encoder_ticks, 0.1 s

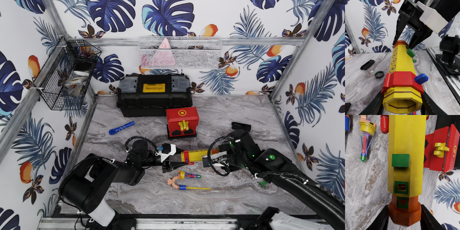R joints 39 61 54 -43 5 -68, 239 -129 204, 54 32 -78, 78 15 61, 43. L joints -29 92 24 63 57 9, 233 14 178, 8 -100 -5, -99 -7 -8, 48. Camera -122 54 900, 63 1 -78, 1 -100 0
2492,2743,2659,1553,2106,1278,43,1719,3100,2324,2769,2694,2148,48

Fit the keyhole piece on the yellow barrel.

2495,2744,2660,1553,2103,1281,0,1719,3100,2324,2769,2694,2148,38
